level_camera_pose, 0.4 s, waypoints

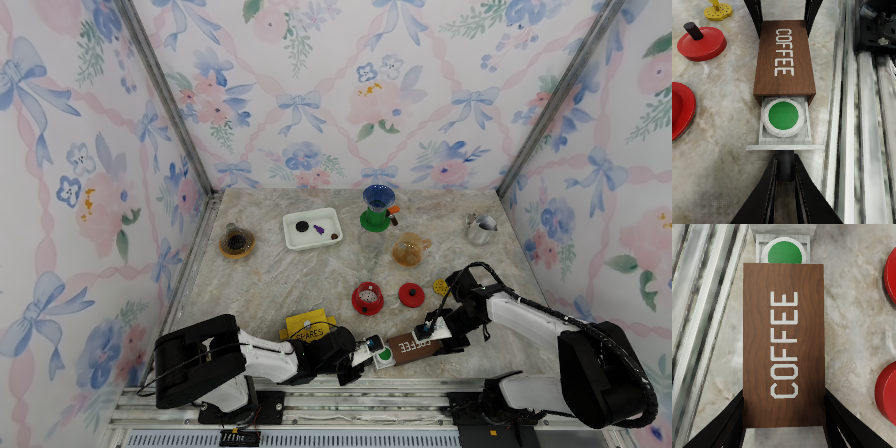R 269 855 277, -43 90 -11, -26 -1 96, 66. L 86 858 228, 71 68 20, 26 0 -96, 16. Camera 879, 1 78 63, 100 -1 0
R567714319457590489474499596066 L521714307571568520526500404016

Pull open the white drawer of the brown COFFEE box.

R571714320458590489475500597025 L514715305572567519526500403000
